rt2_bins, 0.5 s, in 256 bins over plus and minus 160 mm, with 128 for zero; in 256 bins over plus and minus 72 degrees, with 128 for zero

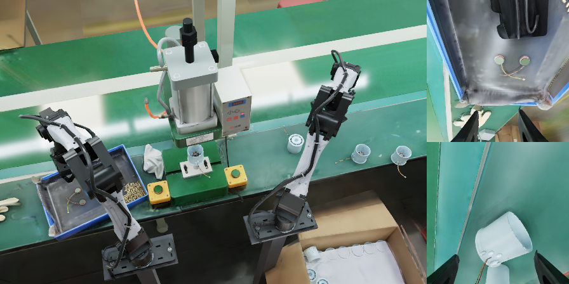R 333 -505 61, 0 12 -99, -92 -38 -5, 84. L 291 413 122, -8 23 -97, -95 -31 1, 42. Camera -453 118 1215, 56 -14 -82, -25 -97 0

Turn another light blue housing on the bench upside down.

0 128 128 128 124 132 228 22 128 128 128 128 128 128 139
